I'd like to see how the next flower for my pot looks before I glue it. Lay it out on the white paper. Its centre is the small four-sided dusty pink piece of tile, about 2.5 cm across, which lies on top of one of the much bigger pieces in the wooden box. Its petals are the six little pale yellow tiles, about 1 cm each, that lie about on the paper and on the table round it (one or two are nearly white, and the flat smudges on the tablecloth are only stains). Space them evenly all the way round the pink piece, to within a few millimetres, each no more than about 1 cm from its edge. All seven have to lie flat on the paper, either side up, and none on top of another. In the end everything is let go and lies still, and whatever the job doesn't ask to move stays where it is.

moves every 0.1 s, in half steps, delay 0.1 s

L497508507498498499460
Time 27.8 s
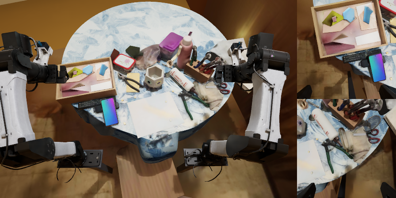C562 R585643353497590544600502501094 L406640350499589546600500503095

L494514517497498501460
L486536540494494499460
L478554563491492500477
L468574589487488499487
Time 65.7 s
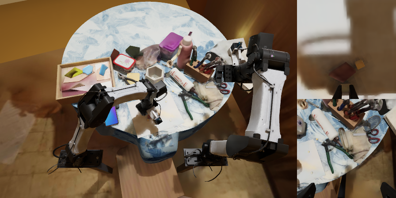C562 R585643353497590544600502501094 L500713342498600499418498442012

hold
hold
L501500503
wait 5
L501498503500500500514
L501498503500500500510
L501498503500500500507
L501496503
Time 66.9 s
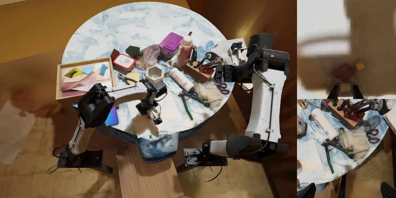C562 R585643353497590544600502501094 L500713342498600499418498442022

L501496503
L501496503
L501496503
L506480507
L511462509
L500450513500492500500
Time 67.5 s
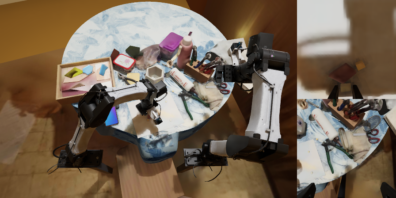C562 R585643353497590544600502501094 L501713343498600499418498443021

L485448513500484500500
L448458518498462504505
L423456529499440502505
L392456545503424499500
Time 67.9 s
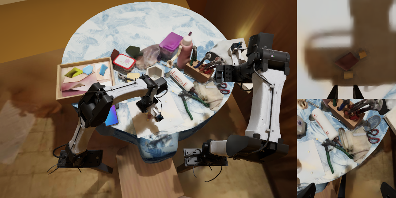C562 R585643353497590544600502501094 L499709345497600498423496436024

L375454553503416497500
L371458557506414496500
L375464562508414497500
L392474554508416497500
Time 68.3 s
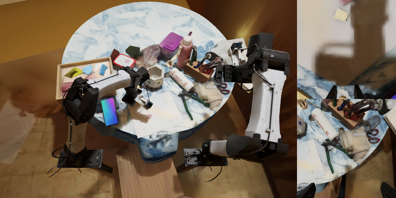C562 R585643353497590544600502501094 L478706353496600496456494410025

L408478548508416497500
L438484535508416497500
L460490526510414498500
L489498515510416498500
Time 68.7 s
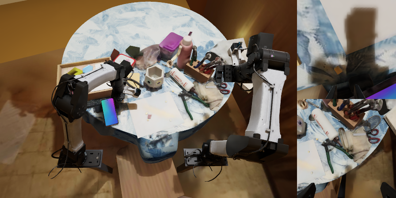C562 R585643353497590544600502501094 L462706361497600494497494400025

L502506510510416498500
L508512510510428498500
L511518509508442497500
L511518509508462497500
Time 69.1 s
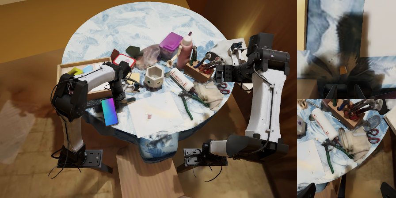C562 R585643353497590544600502501094 L461709362497600496533497406025

L512518508505478498500
L509516504503488499500
L508514501503492499500
L506508501503494499500
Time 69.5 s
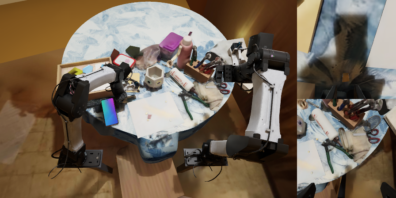C562 R585643353497590544600502501094 L462711363498600497543498410025

L504504500
L504502500
hold
hold
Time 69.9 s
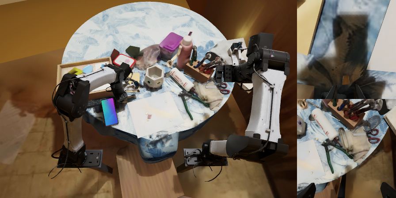C562 R585643353497590544600502501094 L463712363498600498544499410025

hold
hold
hold
hold
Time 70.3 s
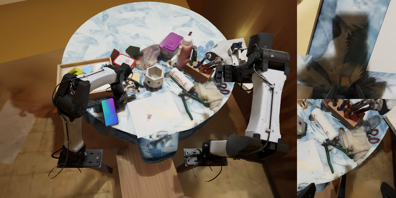C562 R585643353497590544600502501094 L463712362498600498545499411025

L501496503
L501496503
L499496502
L499496502
